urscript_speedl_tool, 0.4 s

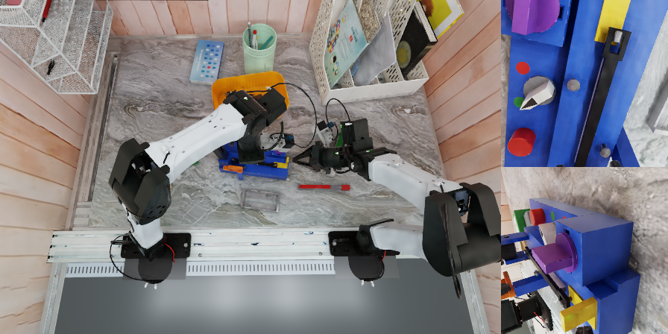R 130 742 258, -83 54 13, 54 84 -8, 0. L -3 712 261, 5 100 -4, 9 -4 -99, 26. Camera 808, -1 95 30, 100 1 0

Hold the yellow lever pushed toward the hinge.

speedl(in_tool([0.002, -0.002, 0.001, 0.00, 0.00, 0.00]), a=5) # right
rq_move(255) # right
speedl(in_tool([-0.004, 0.009, 0.004, 0.01, 0.03, 0.23]), a=5) # left
rq_move(181) # left
